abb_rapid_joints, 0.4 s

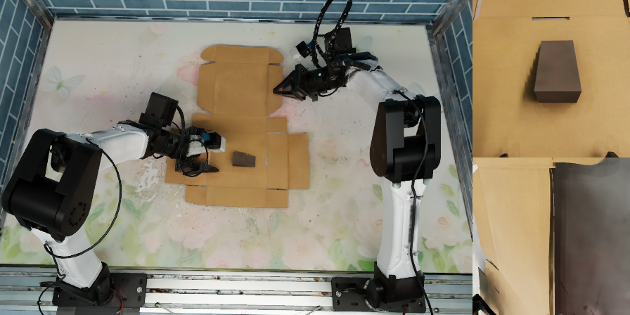R joints 9 141 108 -37 -51 15, 502 -97 32, 10 80 -59, 10 -60 -80, 2. L joints -19 112 56 -11 47 64, 312 67 16, 0 -77 -64, -100 1 -1, 59. Camera 0 9 839, 36 0 -93, 2 -100 0
T_ROB_R: MoveAbsJ [9.1,140.5,108.0,-37.0,-50.6,15.0], vmax, fine, tool0;
T_ROB_R: g_MoveTo 2.1;
T_ROB_L: MoveAbsJ [-19.3,112.0,55.7,-11.1,46.6,63.7], vmax, fine, tool0;
T_ROB_L: g_MoveTo 59.2;

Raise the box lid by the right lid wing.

T_ROB_R: MoveAbsJ [8.6,126.0,84.5,-7.1,-55.4,11.2], vmax, fine, tool0;
T_ROB_R: g_MoveTo 0.0;
T_ROB_L: MoveAbsJ [-19.6,111.9,56.0,-12.9,45.1,63.2], vmax, fine, tool0;
T_ROB_L: g_MoveTo 59.6;
